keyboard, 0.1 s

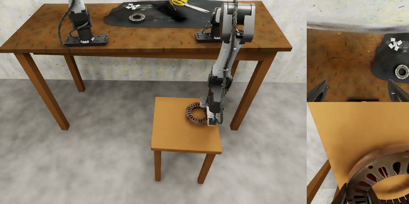R 258 793 627, 4 100 5, -99 3 14, 28. L -379 227 1146, 1 89 46, 100 -3 4, 93. Camera 539, -2 75 67, 100 2 0

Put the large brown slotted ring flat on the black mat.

R> f1 w1 x28
